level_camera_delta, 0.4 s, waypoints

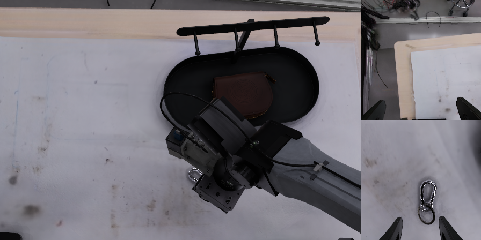R 106 827 139, -20 98 -4, 53 14 84, 49. L -338 541 303, 4 87 49, 100 -1 -7, 92. Camera 863, 6 95 30, 100 -6 0

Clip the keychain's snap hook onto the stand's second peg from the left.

R493511510501503501501
